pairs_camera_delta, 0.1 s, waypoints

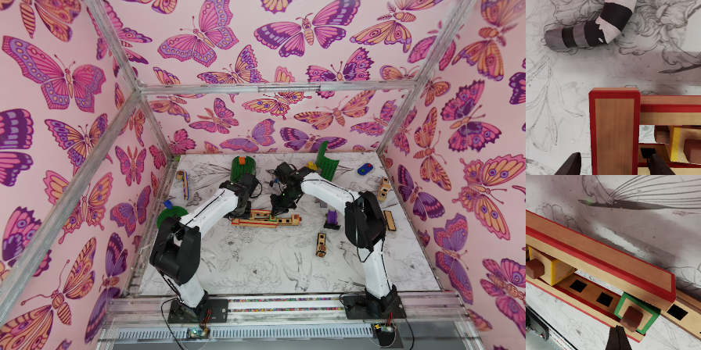R 44 160 905, -46 66 59, 83 9 54, 0. L -109 160 889, -16 40 90, 99 9 13, 52. Camera 888, -1 -62 -78

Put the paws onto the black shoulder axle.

R: position x=+5 y=-10 z=-5 rotation rx=-0.4 ry=+0.6 rz=+0.0 | L: position x=+5 y=-9 z=-12 rotation rx=+0.0 ry=+0.2 rz=+0.2 grip=+1
